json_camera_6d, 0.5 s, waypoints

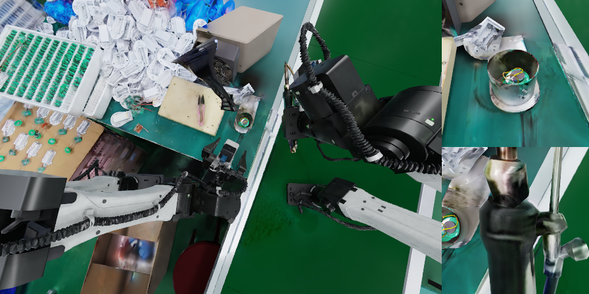R 179 -74 408, -3 -27 96, 99 -12 0, 32. L 31 2 488, 44 -76 48, 88 46 -8, 84. Camera 552, -2 -17 -99
{"right": {"position": [0.179, -0.074, 0.408], "rotation": [-0.121, -0.956, -0.267, 0.992, -0.125, -0.003], "gripper": 0.032}, "left": {"position": [0.031, 0.002, 0.488], "rotation": [0.159, -0.462, -0.873, 0.884, 0.460, -0.082], "gripper": 0.084}}

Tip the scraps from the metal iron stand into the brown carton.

{"right": {"position": [0.179, -0.074, 0.408], "rotation": [-0.121, -0.956, -0.267, 0.992, -0.125, -0.003], "gripper": 0.000}, "left": {"position": [0.062, -0.039, 0.529], "rotation": [0.081, -0.390, -0.917, 0.931, 0.358, -0.070], "gripper": 0.083}}
